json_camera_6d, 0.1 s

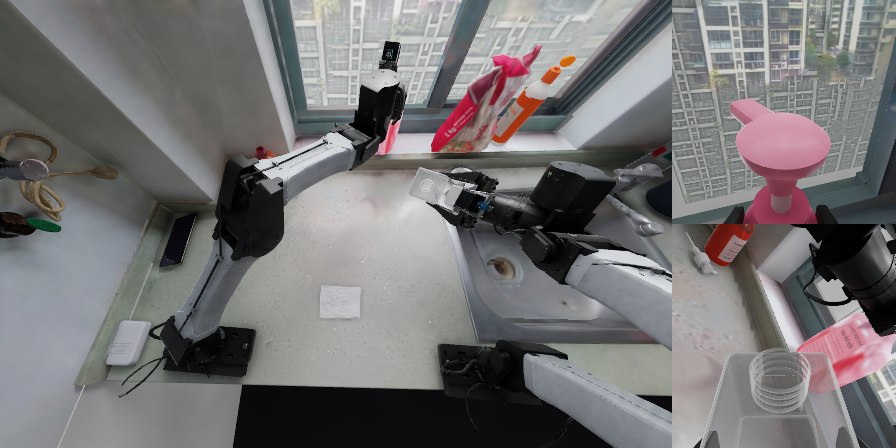R 223 -74 450, -70 -43 57, 31 -90 -30, 62. L 131 -353 523, 27 -85 45, 96 23 -14, 37. Camera 519, -3 -45 -89
{"right": {"position": [0.223, -0.074, 0.450], "rotation": [-0.639, 0.036, -0.768, 0.309, -0.903, -0.299], "gripper": 0.062}, "left": {"position": [0.131, -0.353, 0.523], "rotation": [-0.016, -0.469, -0.883, 0.962, 0.232, -0.141], "gripper": 0.037}}

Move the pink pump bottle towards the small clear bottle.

{"right": {"position": [0.223, -0.074, 0.451], "rotation": [-0.639, 0.034, -0.769, 0.310, -0.903, -0.298], "gripper": 0.052}, "left": {"position": [0.128, -0.362, 0.494], "rotation": [-0.013, -0.464, -0.886, 0.963, 0.233, -0.136], "gripper": 0.025}}
